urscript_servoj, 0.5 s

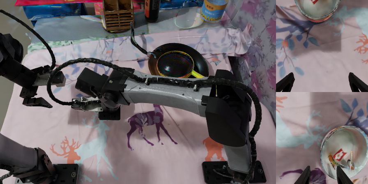R joints 66 119 97 -51 4 -26, 199 113 95, 17 24 -96, 98 1 18, 46. L joints 15 92 67 -73 23 108, 256 308 122, -1 -40 -92, -100 4 0, 93. Camera -78 9 722, 49 -1 -87, -2 -100 0
servoj([1.1502, 2.0730, 1.6917, -0.8970, 0.0629, -0.4592]) # right
rq_move(130) # right
servoj([0.2543, 1.6029, 1.1780, -1.2738, 0.3970, 1.8836]) # left
rq_move(0) # left

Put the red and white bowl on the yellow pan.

servoj([1.1418, 2.1267, 1.6480, -0.7874, 0.0581, -0.4623]) # right
rq_move(133) # right
rq_move(1) # left
